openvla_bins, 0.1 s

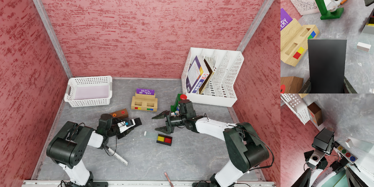R 85 164 861, -92 19 34, 26 95 19, 64. L -58 187 925, 74 -10 67, 36 89 -27, 44. Camera 884, 2 -64 -77

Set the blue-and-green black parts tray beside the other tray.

126 124 130 119 129 131 177 135 128 129 135 133 132 0
